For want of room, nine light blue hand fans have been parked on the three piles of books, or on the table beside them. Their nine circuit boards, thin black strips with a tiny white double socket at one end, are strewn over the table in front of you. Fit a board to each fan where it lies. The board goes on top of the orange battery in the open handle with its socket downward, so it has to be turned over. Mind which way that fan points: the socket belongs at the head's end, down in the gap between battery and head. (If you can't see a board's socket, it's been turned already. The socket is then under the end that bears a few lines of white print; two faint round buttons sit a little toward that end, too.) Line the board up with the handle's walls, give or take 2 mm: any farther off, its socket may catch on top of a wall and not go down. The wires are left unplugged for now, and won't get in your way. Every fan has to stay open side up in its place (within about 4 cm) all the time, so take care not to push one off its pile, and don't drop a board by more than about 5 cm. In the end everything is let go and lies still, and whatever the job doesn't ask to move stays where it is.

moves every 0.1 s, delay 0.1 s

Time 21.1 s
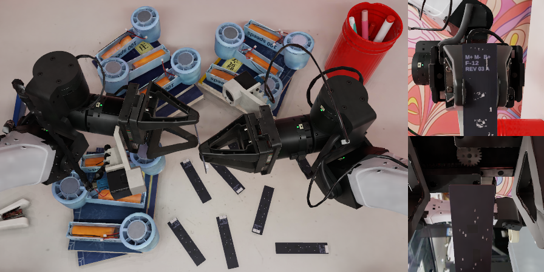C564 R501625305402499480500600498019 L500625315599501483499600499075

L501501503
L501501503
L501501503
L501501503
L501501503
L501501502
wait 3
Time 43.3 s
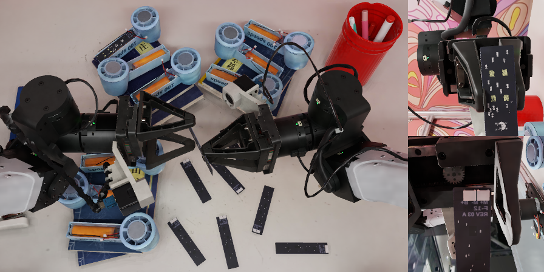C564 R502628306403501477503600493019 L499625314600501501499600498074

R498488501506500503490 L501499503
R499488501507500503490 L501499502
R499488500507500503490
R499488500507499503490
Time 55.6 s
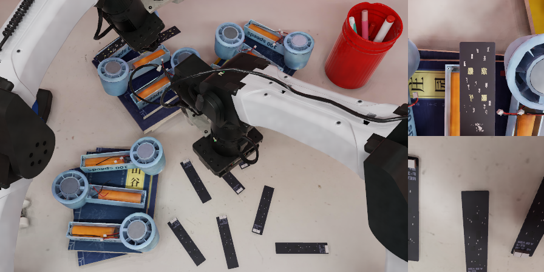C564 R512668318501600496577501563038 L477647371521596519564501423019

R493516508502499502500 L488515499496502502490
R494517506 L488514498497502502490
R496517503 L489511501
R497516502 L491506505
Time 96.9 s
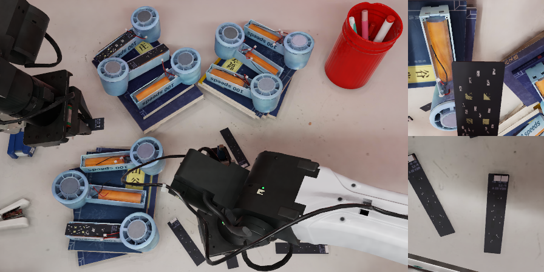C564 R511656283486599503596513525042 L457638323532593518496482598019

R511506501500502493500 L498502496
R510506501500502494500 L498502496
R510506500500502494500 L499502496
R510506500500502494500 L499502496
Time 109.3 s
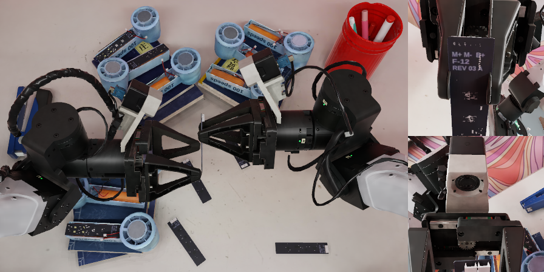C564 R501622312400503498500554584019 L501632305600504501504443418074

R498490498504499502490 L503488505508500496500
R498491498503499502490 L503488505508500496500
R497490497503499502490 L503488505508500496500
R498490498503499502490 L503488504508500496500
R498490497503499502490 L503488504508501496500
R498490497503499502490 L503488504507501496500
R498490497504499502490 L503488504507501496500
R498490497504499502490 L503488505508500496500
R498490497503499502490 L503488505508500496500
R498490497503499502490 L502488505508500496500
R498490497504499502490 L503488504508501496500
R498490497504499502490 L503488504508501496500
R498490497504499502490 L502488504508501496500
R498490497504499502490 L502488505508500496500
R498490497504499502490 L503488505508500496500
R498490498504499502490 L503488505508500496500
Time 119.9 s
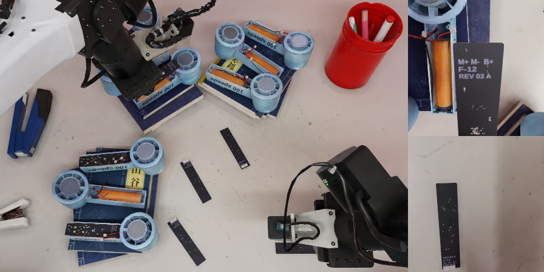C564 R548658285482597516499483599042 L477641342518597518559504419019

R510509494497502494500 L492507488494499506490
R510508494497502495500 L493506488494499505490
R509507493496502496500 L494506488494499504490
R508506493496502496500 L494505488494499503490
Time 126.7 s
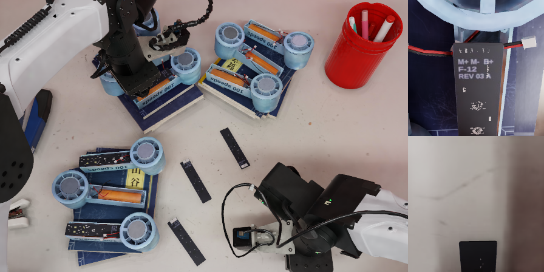C564 R543676281501600499500501600042 L472658351508599506558500419019

R497504499
R497504499
R497504499500499499460 L503500500
R497504499500499499460 L504501500500502500490
R498503499500499499479 L504501499
R498503498500499499482 L503501500
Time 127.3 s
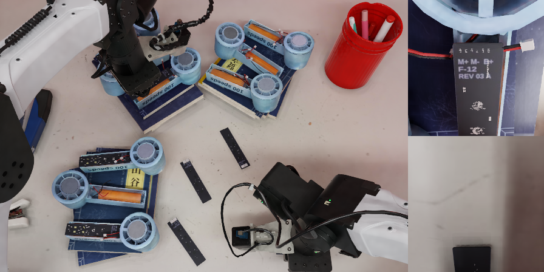C564 R542676281500600499500501600019 L473658351509599506558500418019

R499503498499500499482 L502500499
R499503498499500499482
R499503498
R499503498
R499503498
R499503498
R499503498 L501500500500500500514
R499503498 L500500500500500500512
R499503498 L499500500500500500510
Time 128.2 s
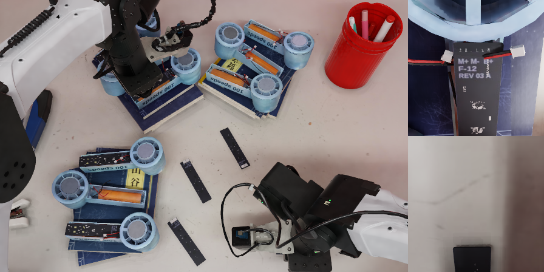C564 R542676281500600499500501600018 L473658351509599506557500418025

R499503499
R499503499
R498503499
R498503499
R498503498
R499503498
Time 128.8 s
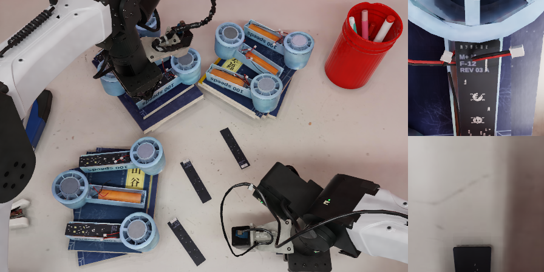C564 R542676281500600499501501600018 L473658351509599506557500418030

R499503499
R495491502503499504490 L500492500502500499500
R490479505507499508490 L500484501504500498500
R488469509506499515490 L500472501507500497500
R487465510504499519490 L500459501510500496500
R485465512501499522490 L500453496510502489540
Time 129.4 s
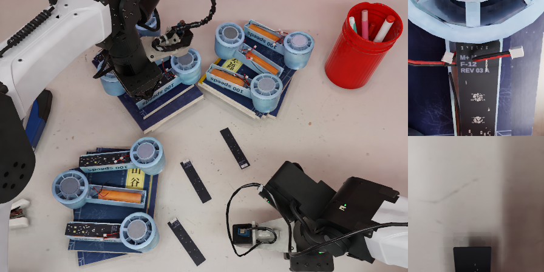C564 R540671283491600505501495600018 L473657351509599507557500418030

R482466513500497523490 L500453490508505482540
R478466512499495525490 L502462481506508478526
R475465512500494526490 L504471478505510476506
R473464513500494527490 L508478477505511475500
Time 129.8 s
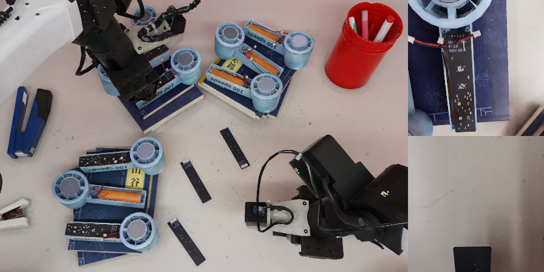C564 R538663287472596505505497600018 L474646347524596512553497415073

R471462514501494528490 L513478477507512474500
R470461517502494529490 L515476477508512472500
R469460518503494529490 L516474477509511472500
R469459519504494530490 L516473478510511471500
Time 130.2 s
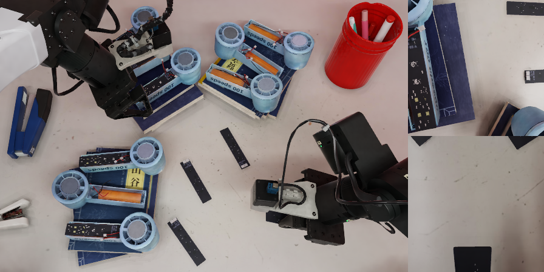C564 R533655291450587502505500600018 L475644338546588510543487410074

R469459519504494530490 L516474478511511471500
R469458519504495530490 L516475477511511471500
R469457519504495530490 L516475477511511471500
R469456520504495531490 L517474477512510471500
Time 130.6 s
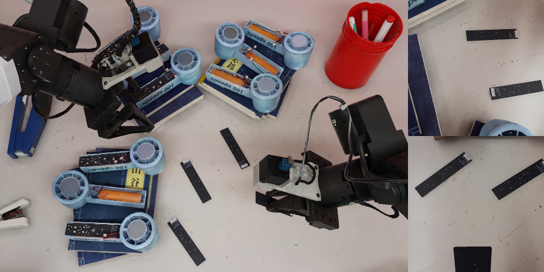C564 R527648295431572501504502600018 L478641330567573509531483407074

R470455521504496531490 L516474477512510471500
R470454521504496531490 L517473476513510470500
R471454520504497531490 L518473475513509470500
R471455518503496530490 L518473475513508470500
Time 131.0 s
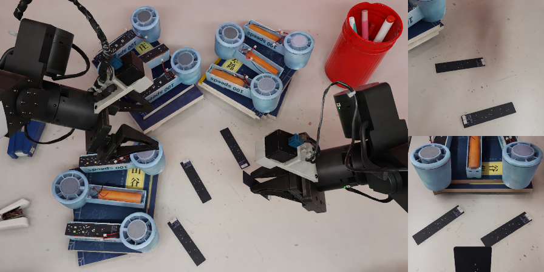C564 R520639300415553501502502600018 L482639321584554507519483403074

R472458516502496530490 L518471476513508470500
R472459515502496530490 L519470479513507470500
R472458514502496530490 L521469478514508470500
R470456513504496529490 L523469481514507470500
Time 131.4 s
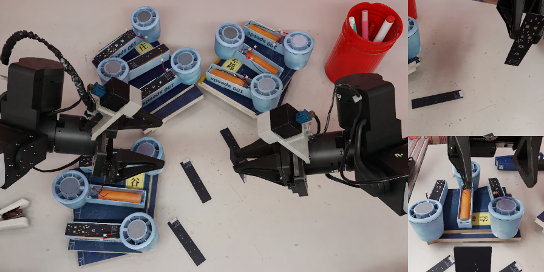C564 R513632306404530501502505600018 L487638314595531506511486402074

R471455510505496528490 L523467486515506471500
R477458506507496523490 L519468492514504476500
R483464503508497517490 L518473495511502482500
R487469500509498512490 L515475496509501488500
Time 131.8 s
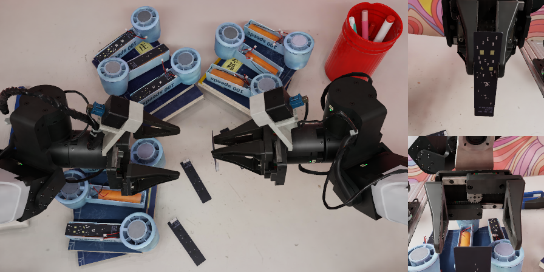C564 R505627309400509499500508600018 L493636310599510502503491400074

R489477498507499508490 L513477499508500492500
R491484499506500505490 L511483501506498495500
R492488502504501504490 L510489504504497496500
R493490504504501503490 L509490506503497497500
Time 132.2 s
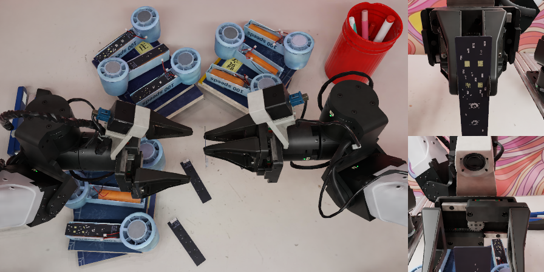C564 R503623308400503496496505600018 L498632307600503499499496400074

R493491504504501503490 L509490507503497497500
R493490504504502503490 L510490506503497497500
R493489505505502503490 L508490505503497497500
R495489505505502503490 L505491505503497498500
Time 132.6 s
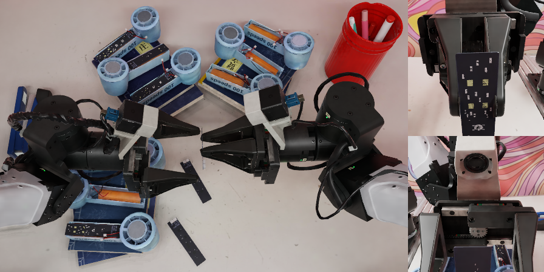C564 R501623307400503496496505600018 L501632307600503498499496400074

R496489506505502503490 L502490506503496498500
R496488505505502503490 L502490506503497498500
R496488505505502503490 L501491504502497498500
R496488505505501503490 L501491504502497498500
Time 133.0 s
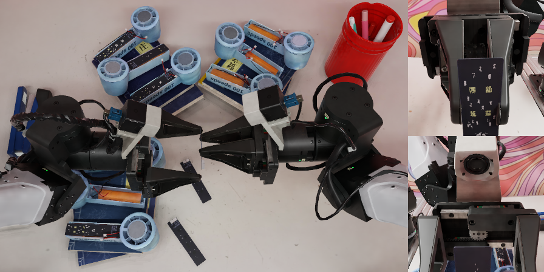C564 R501623308400503496496506600018 L501632308600503499499496400074

R496488505505501503490 L501492504502497498500
R496488505505501503490 L501492503502498498500
R496488505505501503490 L501492503502498498500
R496488505505501503490 L501491503502498498500
R496488505505501503490 L501491503502498498500
R496488505505502503490 L501492503502498498500
R496487505505502503490 L501491503502498498500
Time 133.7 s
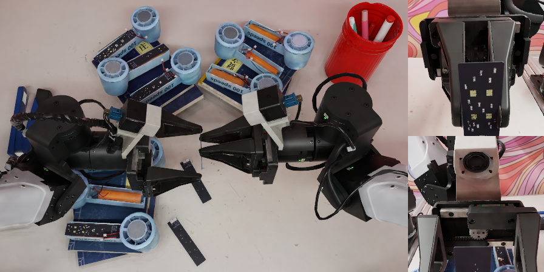C564 R501623308400503496496506600018 L501632308600503500500496400074

R497489504505501503490 L501492503502498498500
R498490504504501502490 L501491503502498498500
R498490504504501502490 L501492503502498498500
R498491503504501502490 L501492503502498498500
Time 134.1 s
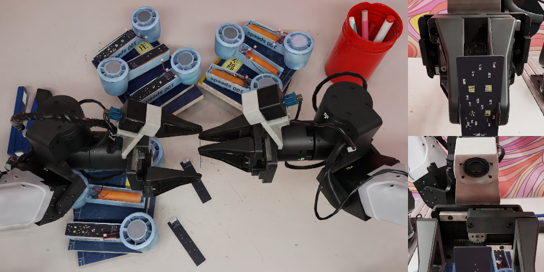C564 R501623308400503496496504600018 L501632308600503500500496400074

R498491503503501502490 L501491503502498498500
R498492503503501502490 L501492503502498498500
R498492503503501502490 L501492503502498498500
R498492503503501502490 L501492503502498498500
R498492503503501502490 L501492503502498498500
R498492503503501502490 L501491503502498498500
R498492503503501502490 L501492503502498498500
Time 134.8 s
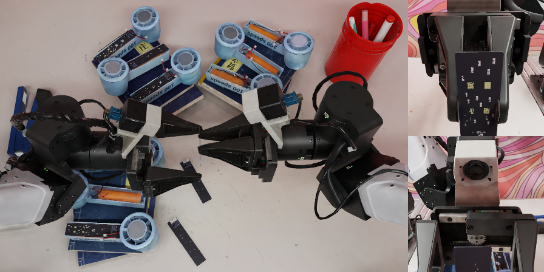C564 R501622308400502496496504600018 L501632308600503500500496400074

R498494502 L501492502503498498500
R499497501 L501493502503498498500
L500493502502499498500
L500494502
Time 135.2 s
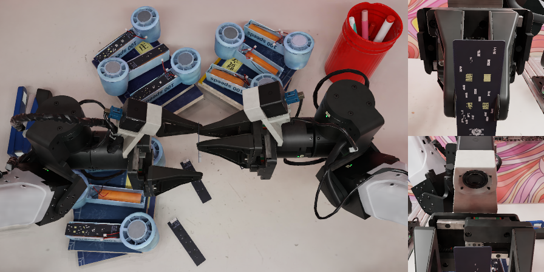C564 R500620309400501497497501600018 L501631309600502501501497400074

L500494501
L500495502
L500495502
L500495501
L500495502502499499460
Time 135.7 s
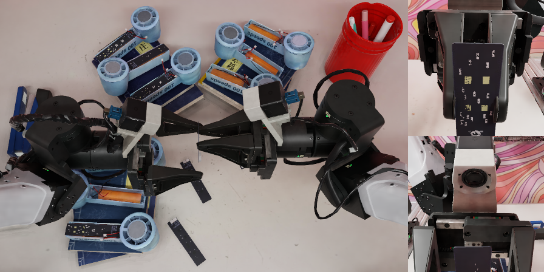C564 R500620309400501497497501600018 L501631309600502501501497400074

L500495501502499499460
L500495501502499499460
L500495501502499499465
L500495502502499499475
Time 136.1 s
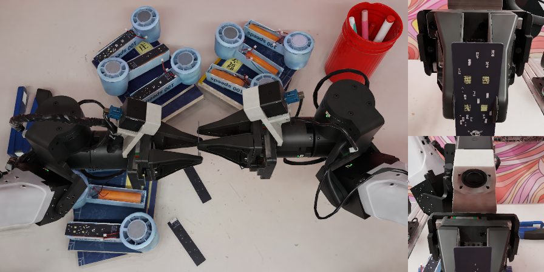C564 R500620309400501497497501600018 L501631309600502502502497400019

L500495501502499499483
L500495501502500499483
L500495500502500499483
R500501500500500500514 L500495500
R500501500500500499513 L500495501
R500501500500500500511 L500495501
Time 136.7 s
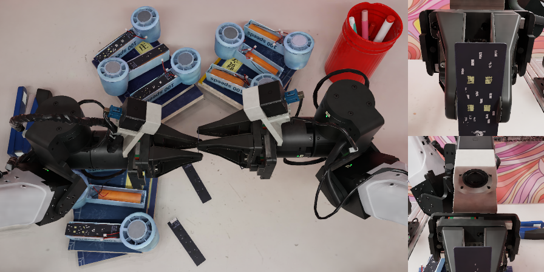C564 R500620309400501497497501600024 L501631309600502502502497400019

L500495501
L500496501
L500496501
R509501501 L493496502
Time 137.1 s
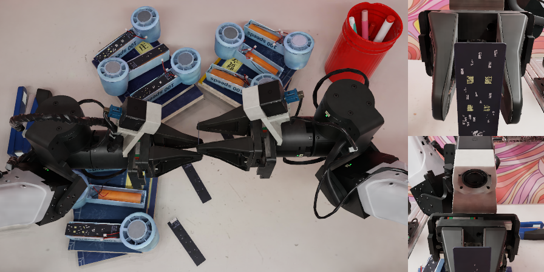C564 R500620309400500497497501600030 L502631309600502502502497400019

R517501502 L486496502502499499490
R521502500502500496500 L481498498502498507490
R522503497505500493500 L477499492503498514490
R521504491507498490540 L477503485503499521490
R519506491507497488540 L478512484501499525490
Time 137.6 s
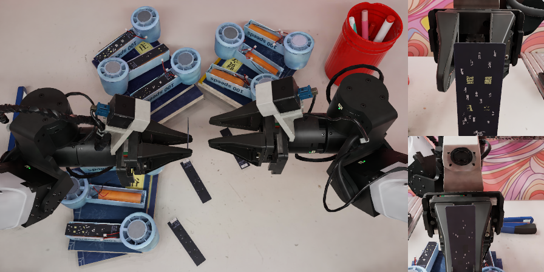C564 R505620311400503500500498600039 L497627309600507505505502400019

R519510493506496487524 L479525483497498528490
R520513491505496487500 L477534480494498531490
R520516489504495487500 L476534479494498531490
R521515486504495487500 L475529478496498531490
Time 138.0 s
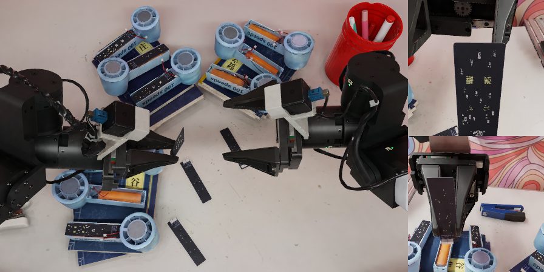C564 R510620312401515502500487599072 L492627305596529508506507400019

R521513486505494488500 L474525478497498530490
R521511484505494488500 L474523476498498530490
R521511484505494488500 L474521477498498530490
R520511484505494488500 L473520478498498530490
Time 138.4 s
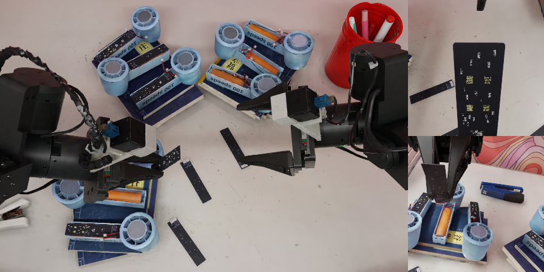C564 R516622311404528500494478597072 L485632300582556510507509401019

R521512485504495488500 L472519479499498530490
R521513486503495488500 L471519480499498529490
R521514487503495488500 L470518480499498529490
R521513487503495488500 L470517481499498529490
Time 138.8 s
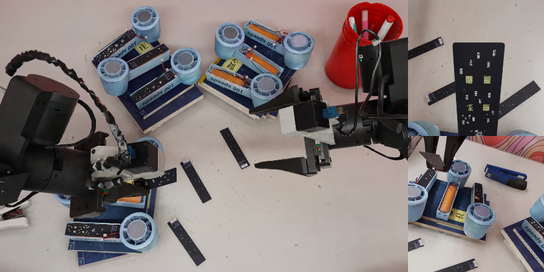C564 R520623310407538500489471595072 L481635296567574511505511401019

R521512486503495488500 L470515482500498529490
R521511486503495488500 L469515483500498529490
R521510486502495488500 L468517485499497529490
R521510487502495489500 L468518487498496530490
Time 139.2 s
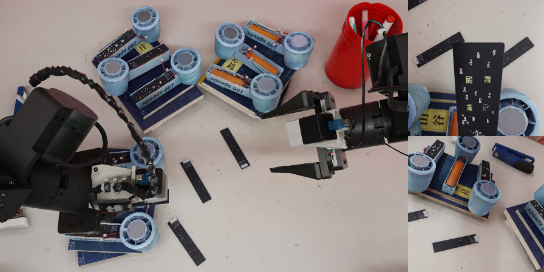C564 R526626309413548501481465592072 L475637291546588513501514401019

R515507487500496492500 L474515491498496522490
R514507487499496493500 L475513492498496521490
R513506487499496493500 L476511493499496519490
R513504489499496494500 L479511492498497519490
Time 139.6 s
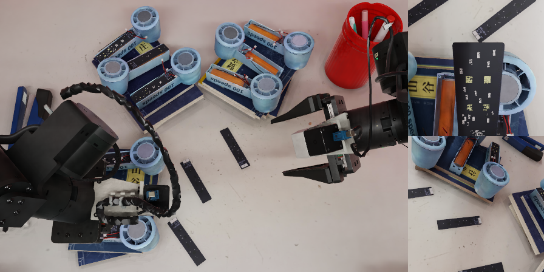C564 R530628309417556501475461589072 L469641289526595514499514401019

R510503489497497496500 L482508494498497514490
R509503489497498496500 L484507496498496512490
R509503489497498496500 L485507497498497512490
R509502489497498496500 L486508497498498513490
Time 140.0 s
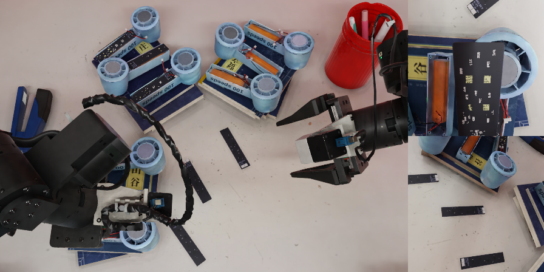C564 R532629308421561501470460587072 L466643288514598514499514401019

R510501490497498497500 L485509497498498514490
R509501489497498497500 L485508497498498513490
R507501489496498498500 L487505497499498510490
R505500489495499499500 L489502496498498507490
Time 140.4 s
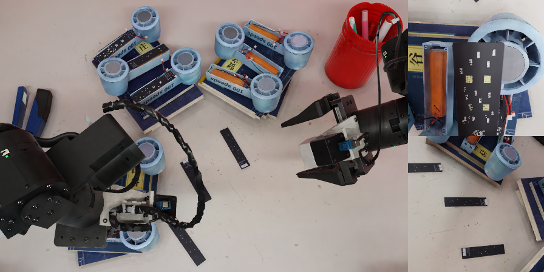C564 R534630308424565501466459585072 L465646288505599514498514401019

R503500490495500500500 L491501496498498505490
R503500490494500501500 L492501495498498504490
R502499490494500501500 L492501495498499504490
R502499490494500501500 L492501495498499504490
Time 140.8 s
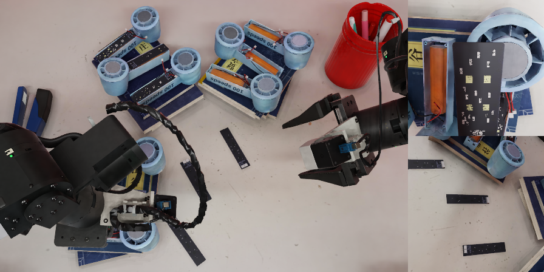C564 R535630308425566501465459584072 L464646289503599515498515401019

R502499490494500501500 L492501495498499504490
R502499490494500501500 L492501495497499504490
R502499490494500501500 L492501495497499504490
R502499490494501501500 L492501495497499504490
R502498490494501502500 L493501495497499504490
R501498491495500502500 L493501495497499504490
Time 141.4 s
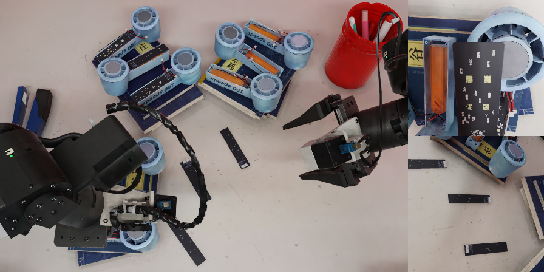C564 R535630308425566500465460584073 L464646289503599515498515401019

R501498492495500502500 L493502495497499504490
R500498492495500502500 L492502494497499504490
R500498492496500502500 L492501494497499504490
R500498492496500502500 L492501494497499504490
